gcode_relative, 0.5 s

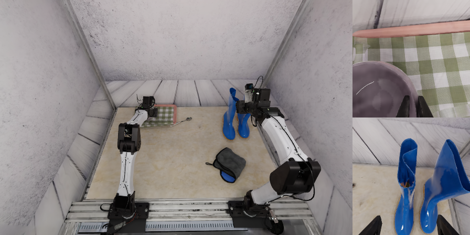R 455 -318 314, 83 -6 -55, 0 -99 10, 68. L 637 236 66, 68 -7 -73, -11 -99 -1, 9. Camera -149 63 886, 67 0 -75, -1 -100 0

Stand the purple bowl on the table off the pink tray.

T1 G91 G1 X-0.8 Y-0.3 Z1.1 A0.1 B-0.2 C0.2 S67.6
T2 G91 G1 X-0.6 Y0.5 Z26.8 A0.2 B0.3 C0.2 S0.0
